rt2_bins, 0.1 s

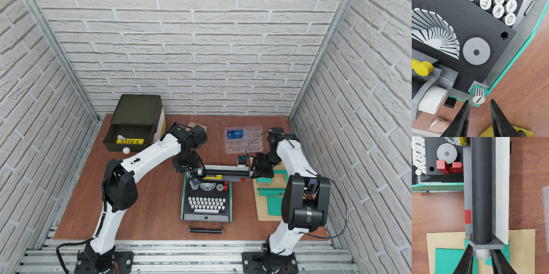R 310 -271 117, 1 36 -93, 100 -4 0, 22. L 327 13 112, 2 -3 -100, -43 90 -3, 32. Camera -124 -56 905, 63 -1 -78, 0 -100 1

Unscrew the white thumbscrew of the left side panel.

0 128 128 128 128 128 128 226 128 128 127 129 129 128 168
